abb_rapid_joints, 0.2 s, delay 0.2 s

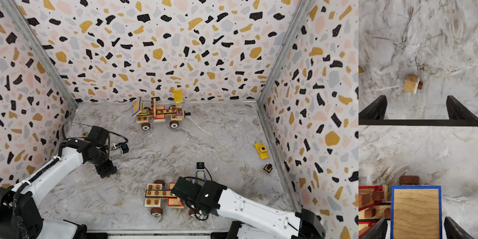R joints 62 62 48 -62 27 60, 160 -163 124, 50 -3 -87, -2 -100 2, 77. L joints -16 83 61 -53 1 46, 285 221 112, 24 -7 -97, -86 -48 -18, 77. Camera -118 -107 907, 63 2 -77, 0 -100 -3
T_ROB_R: MoveAbsJ [61.7,62.4,47.7,-62.2,26.5,59.7], vmax, fine, tool0;
T_ROB_R: g_MoveTo 76.6;
T_ROB_L: MoveAbsJ [-15.9,82.9,60.8,-53.5,0.7,45.8], vmax, fine, tool0;
T_ROB_L: g_MoveTo 77.0;

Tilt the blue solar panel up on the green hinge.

T_ROB_R: MoveAbsJ [66.1,63.3,59.7,-76.0,26.5,65.0], vmax, fine, tool0;
T_ROB_R: g_MoveTo 77.1;
T_ROB_L: g_MoveTo 77.2;
